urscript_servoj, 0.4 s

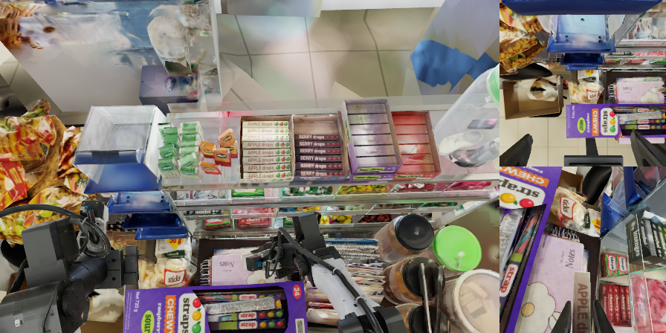R joints 11 101 48 -15 -45 -83, 310 -28 192, 13 75 -64, 95 10 31, 19. L joints 12 78 98 -85 5 11, 274 255 449, 44 1 -90, 0 -100 -1, 92. Camera 140 -11 1132, 41 -1 -91, -3 -100 -1
servoj([0.1877, 1.7550, 0.8382, -0.2620, -0.7881, -1.4503]) # right
rq_move(202) # right
servoj([0.2051, 1.3538, 1.7107, -1.4814, 0.0932, 0.1974]) # left
rq_move(0) # left

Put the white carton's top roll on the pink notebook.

servoj([0.1749, 1.9171, 0.7853, -0.0717, -0.8013, -1.4907]) # right
rq_move(207) # right
